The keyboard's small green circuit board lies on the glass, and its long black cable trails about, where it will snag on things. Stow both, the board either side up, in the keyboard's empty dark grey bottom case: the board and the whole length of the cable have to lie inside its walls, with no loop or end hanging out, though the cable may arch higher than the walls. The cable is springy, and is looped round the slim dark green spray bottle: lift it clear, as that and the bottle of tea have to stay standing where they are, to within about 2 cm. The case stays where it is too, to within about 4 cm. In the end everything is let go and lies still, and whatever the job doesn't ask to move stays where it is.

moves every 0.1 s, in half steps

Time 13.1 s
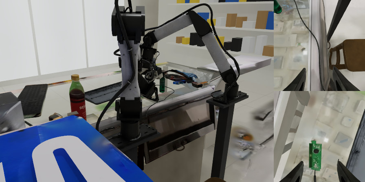C519 R511599535484596476414499551054 L522599498554573541561500420045

R521540490499506492500 L500536500492492503500
R523540493497506492500 L496534498492492503500
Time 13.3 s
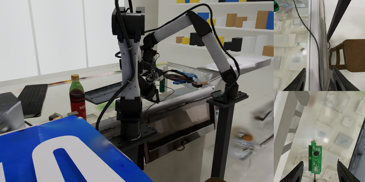C519 R511602534484596476414499551054 L523602499554574540561499421045

R523536495497506490500 L496528500494492503500
R521534496499506492500 L496526500496492504500
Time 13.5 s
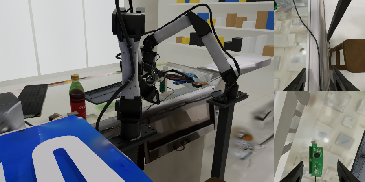C519 R511603534484596476414499551054 L524603499554574540561499421045

R518532498499506492500 L494526499496492504500
R520530498499506492500 L494526497493492505483
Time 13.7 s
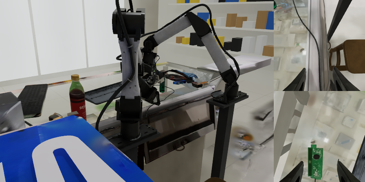C519 R511604534484596476414499551054 L524604499554573541561499421045

R520530498499506492500 L494524497493492505483
R521526496499506492500 L492518499495492505492
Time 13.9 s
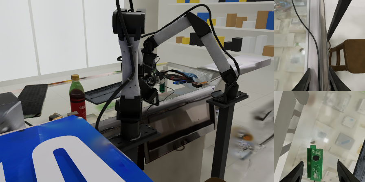C519 R511606534484596476414499552054 L524605499554574540561499421028

R523522497497506490500 L490516497496492504500
R521518496499504492500 L490512497496492504500
